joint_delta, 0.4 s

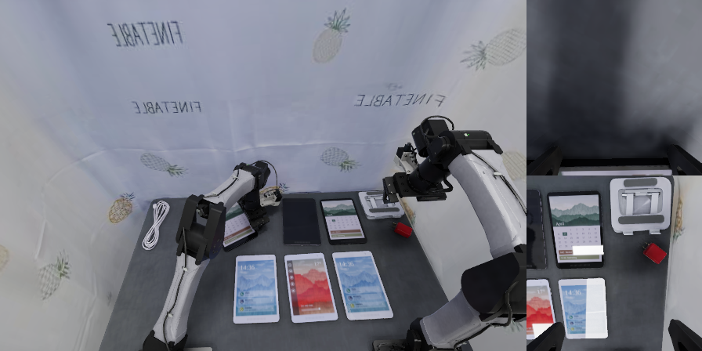R joints -3 94 102 -85 0 -3, 329 -324 248, 22 0 -98, 0 -100 0, 91. L joints -26 143 123 -70 1 38, 432 102 13, -1 0 -100, -90 -44 1, 91. Camera -76 54 812, 67 0 -74, -3 -100 -3

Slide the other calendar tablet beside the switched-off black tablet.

R500500500500500500501 L505479464517495514501
